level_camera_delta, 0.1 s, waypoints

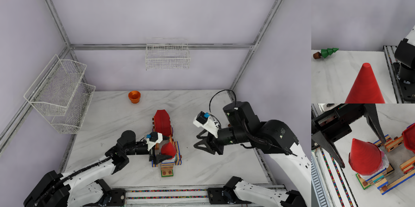R 167 538 265, -69 71 18, 42 18 89, 44. L 60 640 287, 99 9 7, 7 -2 -100, 82. Camera 878, 0 76 65, 100 0 0

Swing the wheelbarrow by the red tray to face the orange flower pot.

R500500500501499500501 L467475500500500502501
